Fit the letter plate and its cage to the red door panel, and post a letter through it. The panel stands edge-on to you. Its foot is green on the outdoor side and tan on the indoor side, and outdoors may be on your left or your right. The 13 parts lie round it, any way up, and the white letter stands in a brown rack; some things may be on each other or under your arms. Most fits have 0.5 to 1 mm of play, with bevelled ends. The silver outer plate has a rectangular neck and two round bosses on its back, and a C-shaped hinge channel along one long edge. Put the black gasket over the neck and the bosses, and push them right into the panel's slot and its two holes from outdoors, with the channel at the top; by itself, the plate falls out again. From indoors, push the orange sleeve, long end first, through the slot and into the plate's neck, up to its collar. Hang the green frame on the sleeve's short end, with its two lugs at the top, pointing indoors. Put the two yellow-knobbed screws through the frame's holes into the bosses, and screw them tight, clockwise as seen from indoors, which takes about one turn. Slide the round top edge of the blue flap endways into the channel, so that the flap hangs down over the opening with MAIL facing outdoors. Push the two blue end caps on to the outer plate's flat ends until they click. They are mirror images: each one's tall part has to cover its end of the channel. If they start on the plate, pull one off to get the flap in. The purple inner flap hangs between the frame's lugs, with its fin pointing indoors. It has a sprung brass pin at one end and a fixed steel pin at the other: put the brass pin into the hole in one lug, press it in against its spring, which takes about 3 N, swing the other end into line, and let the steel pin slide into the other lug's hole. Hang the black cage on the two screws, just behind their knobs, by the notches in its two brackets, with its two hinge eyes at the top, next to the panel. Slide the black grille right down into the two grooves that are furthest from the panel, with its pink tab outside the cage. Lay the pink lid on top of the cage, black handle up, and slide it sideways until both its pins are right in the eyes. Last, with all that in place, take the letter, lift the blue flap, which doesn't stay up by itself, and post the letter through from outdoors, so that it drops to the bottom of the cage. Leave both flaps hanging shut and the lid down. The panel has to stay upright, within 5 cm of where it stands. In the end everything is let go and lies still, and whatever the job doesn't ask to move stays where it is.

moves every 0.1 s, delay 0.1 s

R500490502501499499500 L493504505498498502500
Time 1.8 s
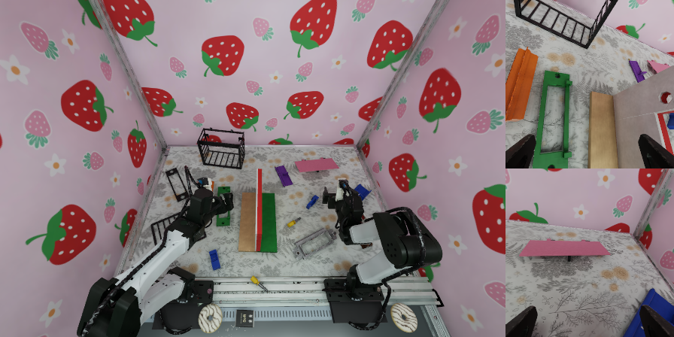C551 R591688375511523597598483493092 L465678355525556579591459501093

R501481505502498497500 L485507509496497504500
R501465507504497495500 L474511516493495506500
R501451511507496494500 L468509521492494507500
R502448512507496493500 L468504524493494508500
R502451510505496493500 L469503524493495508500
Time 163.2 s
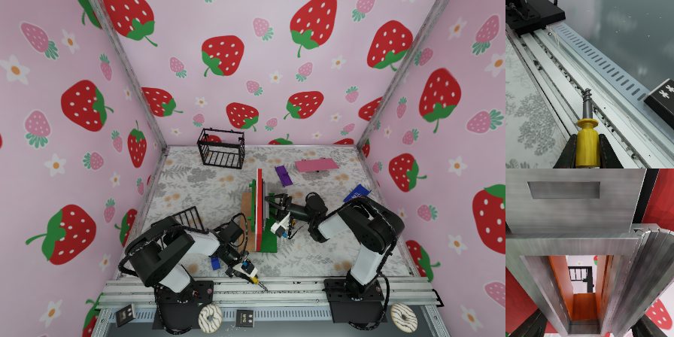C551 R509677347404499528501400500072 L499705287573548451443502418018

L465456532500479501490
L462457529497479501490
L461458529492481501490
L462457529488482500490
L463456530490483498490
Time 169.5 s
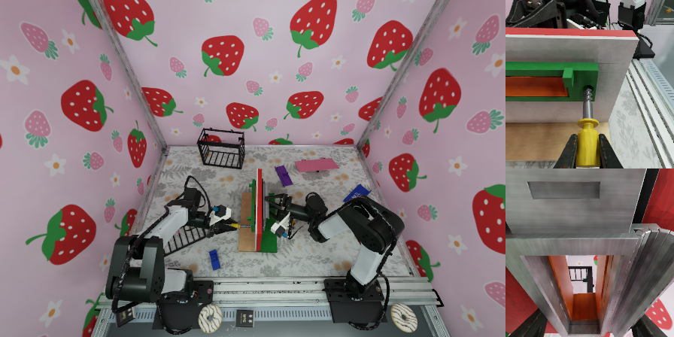C551 R509677347404499528501400500072 L482680325593536497497499400018

L502499500
hold
hold
L501500500
L501500500
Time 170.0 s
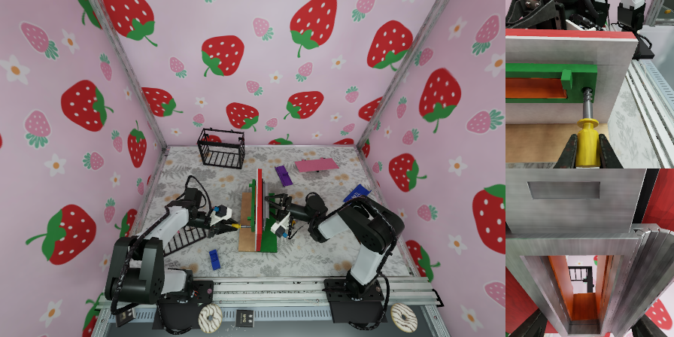C551 R509677347404499528501400500072 L483680325593536496497499400018

L502500500
hold
hold
L501500500
L502500500
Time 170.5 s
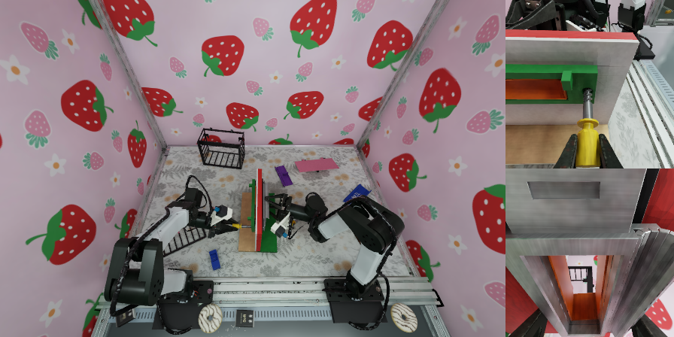C551 R509677347404499528501400500072 L483680325593536497497499400018

hold
hold
L502500500
L503500500
L505500500
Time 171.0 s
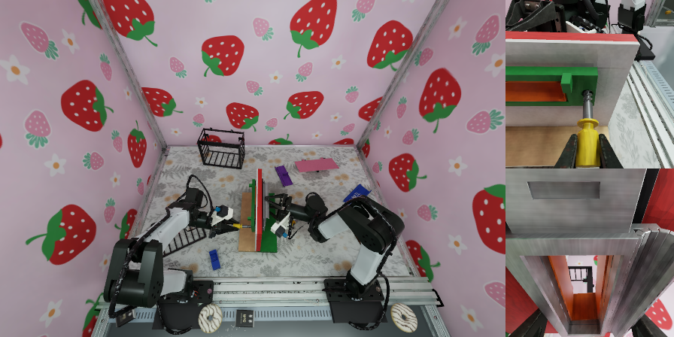C551 R509677347404499528501400500072 L484680325593535497497499400018

L505501500
L505501500
L505501500
L505501500
L505501500
